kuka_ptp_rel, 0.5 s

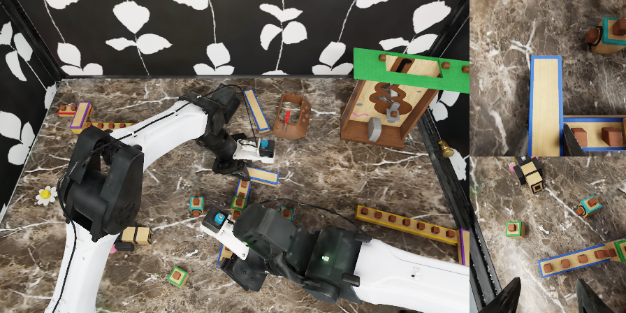R joints 64 78 47 -20 -1 5, 153 18 120, 24 57 -78, 87 -49 -9, 57. L joints -30 135 108 -54 31 70, 374 -19 41, -15 -52 -84, -97 23 3, 31. Camera 1 5 712, 53 1 -85, 0 -100 -1

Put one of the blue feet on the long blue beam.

R: GRIP(57.5)
L: PTP_REL {A1 0.01, A2 0.23, A3 0.50, A4 -0.46, A5 -0.22, A6 0.12}
L: GRIP(0.0)
